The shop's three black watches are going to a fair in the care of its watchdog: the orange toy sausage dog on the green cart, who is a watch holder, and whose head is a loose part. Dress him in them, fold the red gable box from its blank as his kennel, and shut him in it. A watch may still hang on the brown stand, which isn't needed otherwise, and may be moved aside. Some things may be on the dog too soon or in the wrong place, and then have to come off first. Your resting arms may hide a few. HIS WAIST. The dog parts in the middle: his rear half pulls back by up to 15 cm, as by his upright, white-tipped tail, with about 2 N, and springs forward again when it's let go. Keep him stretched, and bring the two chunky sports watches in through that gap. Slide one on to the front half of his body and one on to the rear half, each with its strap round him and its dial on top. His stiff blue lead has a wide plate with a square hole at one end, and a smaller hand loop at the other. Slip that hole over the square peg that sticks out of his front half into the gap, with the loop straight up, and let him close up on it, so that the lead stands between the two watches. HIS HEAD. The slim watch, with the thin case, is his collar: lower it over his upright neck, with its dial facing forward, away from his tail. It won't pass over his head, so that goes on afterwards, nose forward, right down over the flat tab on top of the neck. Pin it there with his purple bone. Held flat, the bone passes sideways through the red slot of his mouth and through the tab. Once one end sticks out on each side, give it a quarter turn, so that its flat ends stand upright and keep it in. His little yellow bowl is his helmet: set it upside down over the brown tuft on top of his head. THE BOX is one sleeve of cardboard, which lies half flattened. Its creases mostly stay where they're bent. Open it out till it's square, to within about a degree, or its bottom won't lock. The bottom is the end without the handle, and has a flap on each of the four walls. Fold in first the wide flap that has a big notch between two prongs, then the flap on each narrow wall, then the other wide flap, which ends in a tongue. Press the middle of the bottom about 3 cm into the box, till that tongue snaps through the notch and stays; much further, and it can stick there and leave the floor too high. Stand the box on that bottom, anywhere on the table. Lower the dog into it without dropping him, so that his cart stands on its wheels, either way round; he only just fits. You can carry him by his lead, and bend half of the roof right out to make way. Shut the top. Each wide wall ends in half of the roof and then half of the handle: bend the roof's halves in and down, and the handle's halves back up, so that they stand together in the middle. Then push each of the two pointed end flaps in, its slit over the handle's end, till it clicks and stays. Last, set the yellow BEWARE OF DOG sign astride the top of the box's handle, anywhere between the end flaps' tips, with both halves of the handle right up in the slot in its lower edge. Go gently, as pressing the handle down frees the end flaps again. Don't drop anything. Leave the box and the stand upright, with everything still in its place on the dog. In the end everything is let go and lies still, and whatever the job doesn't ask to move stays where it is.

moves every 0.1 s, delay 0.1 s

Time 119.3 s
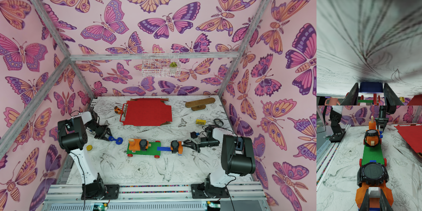C551 R532699333405531505506500600015 L411729358545589487527500596031

L506501498500501498469
L506501498500501498469
L505501498500501498469
L506501498
L506501498
L505493498
L506484498
L507473499
L508461500501503498490
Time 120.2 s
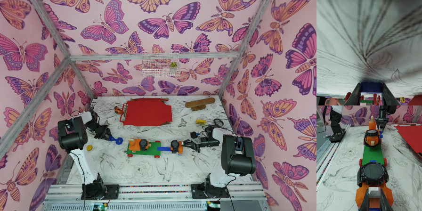C551 R532699333405531505506500600015 L411729357545588485528502596031

L513449509507507498490
L518441516513512497490
L531434522520522495490
L542431525525529493490
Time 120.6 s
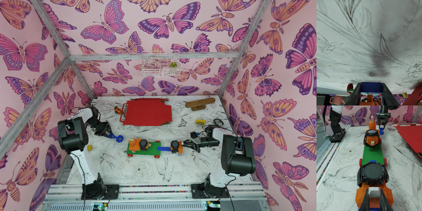C551 R532699333405531505506500600015 L416718361544589487537495593031

L550435521528534492490
L552439516530536491490
L551445509531537490490
L550449507532537490490
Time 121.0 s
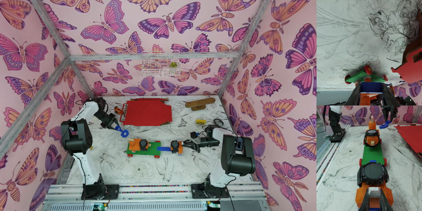C551 R532699333405531505506500600015 L432704366546589493565472570031

L549453505534538490490
L550454505536538489490
L550455503537539488490
L550457500537539488490
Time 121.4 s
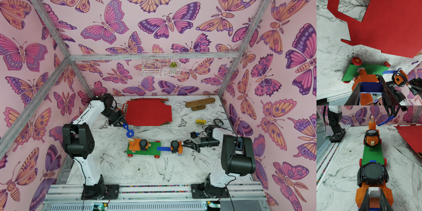C551 R532699333405531505506500600015 L447694366551586498582452532031

L549460496537539487490
L549460493537539487490
L549458491538539486490
L549456490539539486490
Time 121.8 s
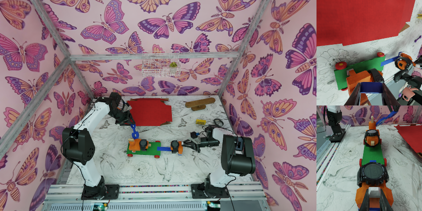C551 R532699333405531505506500600015 L461688361558582499581443486031

L548456487540538485490
L546456484541538484490
L544459481541538483490
L543459480541538482490
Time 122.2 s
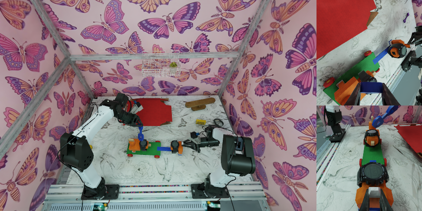C551 R532699333405531505506500600015 L474682354566575499561446442031

L541464477542538481490
L540468475542538481490
L535477472543537480490
L532483471544537479490
